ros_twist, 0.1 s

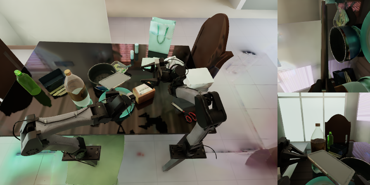R 331 -44 316, 4 99 14, 100 -4 -1, 92. L 264 121 256, 95 12 -29, -29 2 -96, 8. Camera -193 4 897, 57 -3 -82, -2 -100 2

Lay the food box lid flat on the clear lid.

right_twist: {linear: {x: 0.000, y: 0.000, z: 0.000}, angular: {x: 0.00, y: 0.00, z: 0.00}}
right_gripper: {position: 0.091}
left_twist: {linear: {x: -0.031, y: -0.029, z: -0.097}, angular: {x: -0.03, y: 0.00, z: 0.18}}
left_gripper: {position: 0.000}
